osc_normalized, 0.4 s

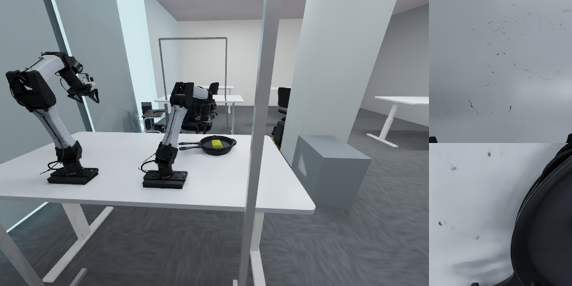R 399 -351 110, 6 19 -98, -31 -93 -20, 39. L 275 279 328, 49 0 -87, 0 -100 0, 95. Camera -650 -505 487, 92 6 -40, 7 -100 0

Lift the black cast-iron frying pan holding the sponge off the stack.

[-0.006, -0.002, -0.180, 0.002, 0.004, 0.000, 0.20, 0.000, 0.000, 0.000, 0.000, 0.000, 0.000, -1.00]
